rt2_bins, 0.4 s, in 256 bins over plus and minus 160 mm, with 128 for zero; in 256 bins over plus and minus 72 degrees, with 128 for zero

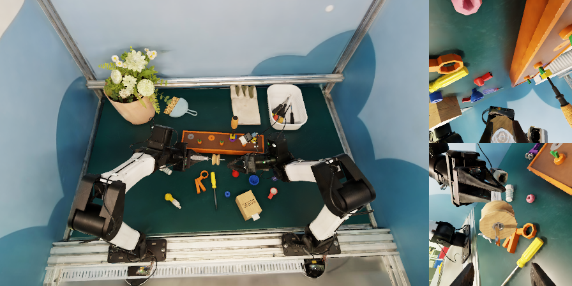R 282 -41 113, 5 96 -27, 53 -26 -81, 55. L 317 91 106, 22 -75 -62, 90 -10 43, 17. Camera -88 44 935, 49 -2 -87, -3 -100 1

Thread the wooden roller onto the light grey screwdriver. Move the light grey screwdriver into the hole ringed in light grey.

0 124 125 115 96 116 131 101 159 161 156 128 128 143 255
